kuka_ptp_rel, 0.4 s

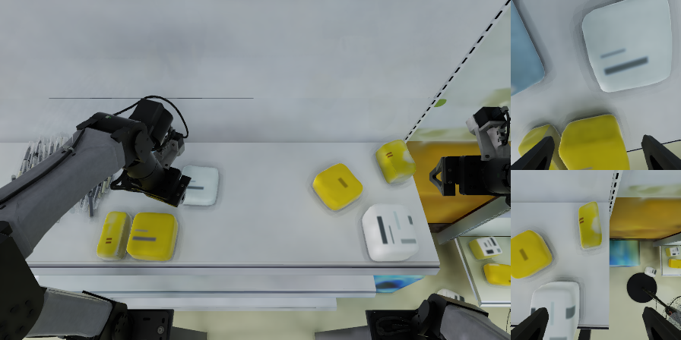R joints -17 64 65 -63 -8 -15, 259 -358 201, 47 2 -88, 1 -100 -1, 91. L joints -16 88 65 -62 0 3, 270 236 97, 7 -2 -100, -32 -95 -1, 84. Camera -17 31 715, 49 0 -87, 0 -100 0

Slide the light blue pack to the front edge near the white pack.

R: GRIP(92.0)
L: PTP_REL {A1 -0.80, A2 1.82, A3 0.98, A4 4.16, A5 -3.11, A6 -14.74}
L: GRIP(83.7)
